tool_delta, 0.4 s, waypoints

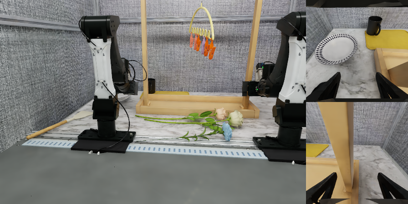R 481 226 989, 10 19 98, 100 -3 -10, 92. L -138 259 1080, 3 48 88, 100 3 -5, 80. Camera 344, 0 28 96, 100 1 0

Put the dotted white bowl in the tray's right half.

L501447507503483436469
